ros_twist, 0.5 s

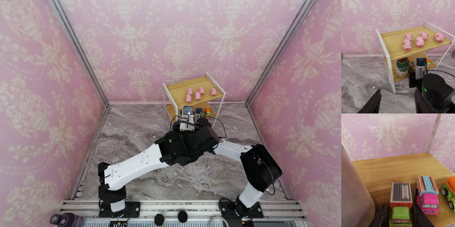R 460 -100 181, 95 13 -29, 14 -99 2, 41. L 264 -12 403, 94 0 -35, 0 -100 -1, 49. Camera -101 42 906, 63 1 -77, 0 -100 -1

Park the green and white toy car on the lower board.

right_twist: {linear: {x: -0.101, y: -0.044, z: 0.025}, angular: {x: 0.05, y: -0.07, z: 0.09}}
right_gripper: {position: 0.041}
left_twist: {linear: {x: 0.000, y: 0.000, z: 0.000}, angular: {x: 0.00, y: 0.00, z: 0.00}}
left_gripper: {position: 0.050}
